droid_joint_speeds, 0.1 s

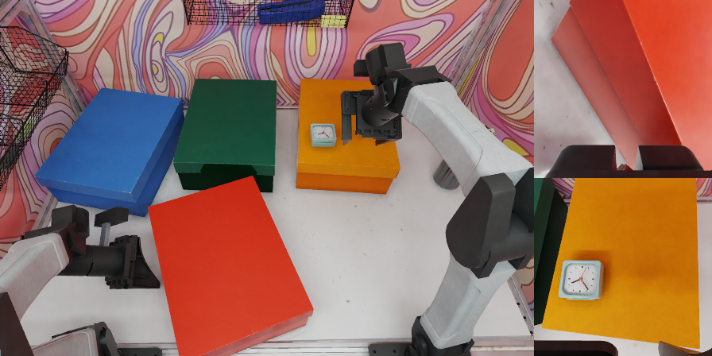R joints 12 105 101 -53 4 10, 424 -225 195, 54 4 -84, 1 -100 -4, 74. L joints 15 68 29 -46 45 19, 149 233 55, 24 -66 -71, -20 -75 63, 0. Camera -110 3 768, 60 -1 -80, -2 -100 1

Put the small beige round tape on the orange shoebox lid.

[-0.13, -0.23, -0.29, 0.03, -0.07, -0.15, 0.00, 0.00, 0.00, 0.00, 0.00, 0.00, 0.00, 0.99]
